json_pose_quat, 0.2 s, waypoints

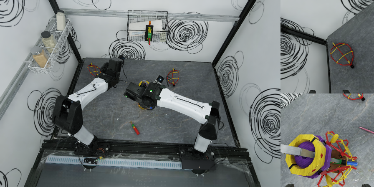R 253 -13 259, 72 -9 -69, -43 -83 -34, 74. L 431 247 255, 81 43 -40, -5 -62 -78, 30. Camera -197 24 930, 55 1 -84, 4 -100 1
{"right": {"position": [0.253, -0.013, 0.259], "rotation": [0.073, -0.875, 0.279, -0.388], "gripper": 0.074}, "left": {"position": [0.431, 0.247, 0.255], "rotation": [0.376, -0.808, 0.219, -0.397], "gripper": 0.030}}

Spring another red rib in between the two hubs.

{"right": {"position": [0.268, -0.007, 0.276], "rotation": [-0.007, -0.846, 0.222, -0.484], "gripper": 0.075}, "left": {"position": [0.456, 0.267, 0.223], "rotation": [0.357, -0.822, 0.097, -0.432]}}
